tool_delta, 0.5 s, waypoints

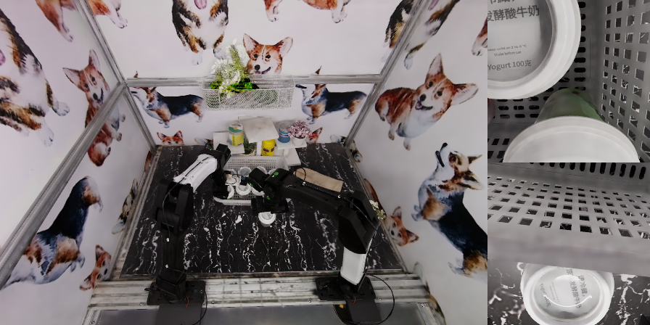R 92 771 379, -1 100 8, 99 1 10, 89. L -91 791 491, 16 99 0, -5 0 -100, 71. Camera 882, -1 77 64, 100 1 0

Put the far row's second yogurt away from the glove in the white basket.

R501500539500500500501 L500485508501500500496
